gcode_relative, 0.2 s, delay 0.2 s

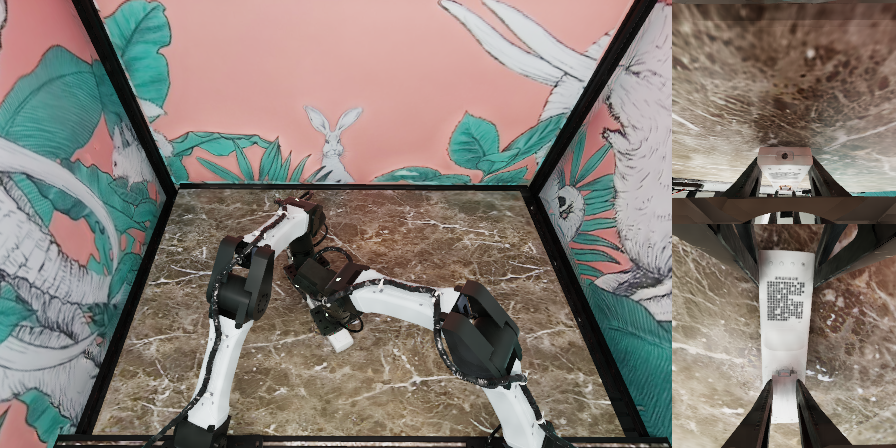R 275 67 37, 18 9 -98, 52 -85 2, 24. L 364 120 17, -33 -17 -93, 51 -86 -3, 48. Camera -109 61 881, 63 0 -78, 1 -100 0

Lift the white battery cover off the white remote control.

T1 G91 G1 X2.6 Y0.8 Z1.6 A0.4 B-0.4 C-0.2 S22.4
T2 G91 G1 X-0.4 Y-0.1 Z0.0 A0.0 B0.0 C0.0 S29.9
